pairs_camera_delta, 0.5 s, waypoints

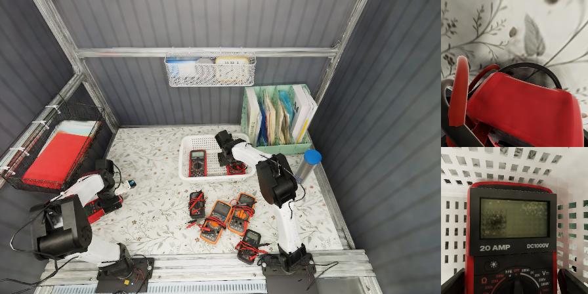R 69 64 1010, 16 20 97, 98 -19 -12, 87. L -499 238 871, -40 53 74, 55 79 -27, 87. Camera 873, 0 -63 -78

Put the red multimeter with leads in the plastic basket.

R: position x=+0 y=+4 z=+2 rotation rx=-0.3 ry=+0.0 rz=+0.0 grip=-40 | L: position x=+5 y=+9 z=+7 rotation rx=-1.1 ry=+1.4 rz=-0.3
